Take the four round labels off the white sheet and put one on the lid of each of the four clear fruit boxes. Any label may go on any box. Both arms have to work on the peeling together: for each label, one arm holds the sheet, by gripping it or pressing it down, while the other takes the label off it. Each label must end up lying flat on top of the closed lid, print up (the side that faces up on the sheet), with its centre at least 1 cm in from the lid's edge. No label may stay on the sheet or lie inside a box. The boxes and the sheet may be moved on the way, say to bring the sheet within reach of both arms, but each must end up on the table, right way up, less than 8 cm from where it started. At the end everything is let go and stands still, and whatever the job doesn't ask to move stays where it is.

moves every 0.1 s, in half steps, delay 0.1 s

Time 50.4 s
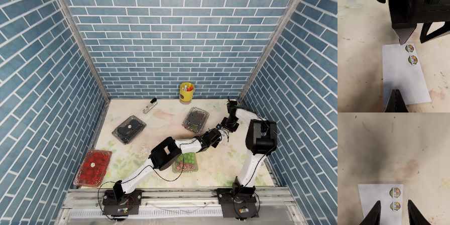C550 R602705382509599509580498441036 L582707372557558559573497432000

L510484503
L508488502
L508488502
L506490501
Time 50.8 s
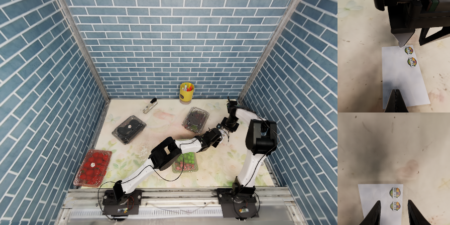C550 R602705382509599509580498441036 L583706372558557559573496432000

hold
L499508497
L496510498
L498510499
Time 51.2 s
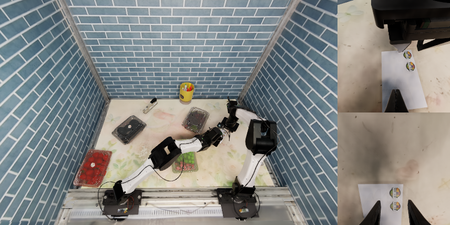C550 R602705382509599509580498441036 L583704372558556559573496432000

L498506499
L498504499
hold
hold
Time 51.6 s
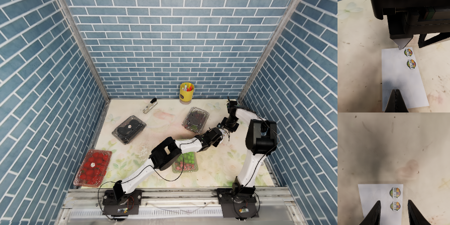C550 R602705382509599509580498441036 L583705372557557559573496432000

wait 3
L501512503
L501528503
R500516496 L503534504
R500530491 L503538504
R501538489 L501528503
R500542487 L503516504
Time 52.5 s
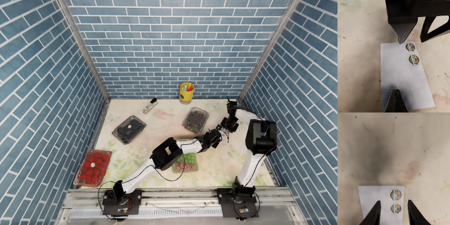C550 R602707382509599509580498441036 L583710372557558559573497432000

R501536494 L504512502
R500532496 L502518501
R500526496 L500522500
R499522493 L498524499
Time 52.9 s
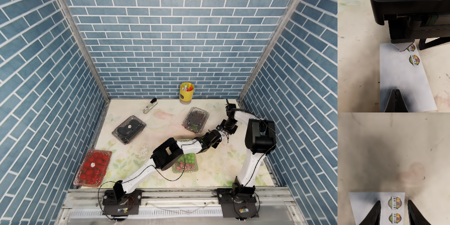C550 R602711381509599509580498441036 L584711373558556559573496432000

R500518491497500501495 L496524498
R500518491497502501495 L496524498
R501516489498500499493 L495524497
R502516488496500498495 L495524497
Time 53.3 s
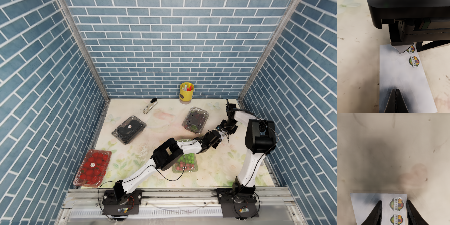C550 R602712382508599510581499441031 L584711373558555560573496432000

R501516489 L495524497
R501516489 L495524497
R501516489 L493524496
R501516489 L493524496497500505500
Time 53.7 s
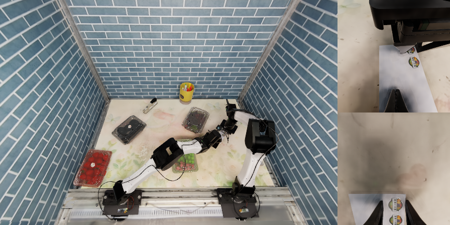C550 R602712382508599510580499441028 L584711373559554560573496432000

R501516489497500501495 L491522495497500505500
R501516489497502501495 L491522495496500507500
R501516489496500500493 L492522494496500507500
R500516491496500500493 L491522495496500507500
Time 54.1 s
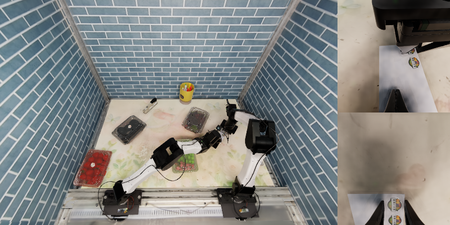C550 R602712381509599510580499440025 L584711373559554560573496432000

R499516493497500501493 L491520495496500507500
R497516492497500501493 L491520495496500507500
R497518492497500501493 L493520496496500507500
R495518493497500501493 L494520495497500505500
